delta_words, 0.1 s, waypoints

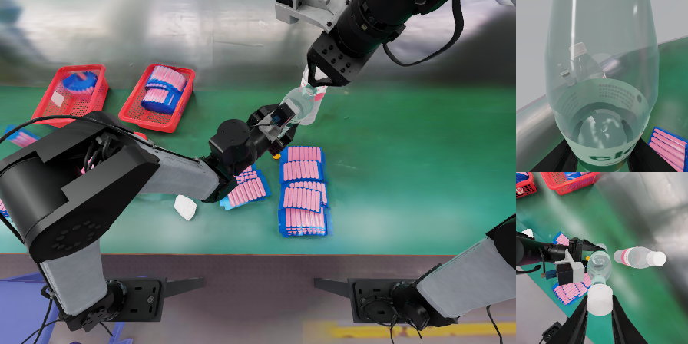R 99 261 293, -21 92 33, 62 -14 78, 30. L 70 420 338, 69 3 72, 67 35 -65, 53. Camera 553, -1 91 41, 100 1 0

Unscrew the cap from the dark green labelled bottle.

R right 2 down 3 near 4 tipnear 1 ccw 2 tipright 2 close 30 L right 0 ccw 1 close 41
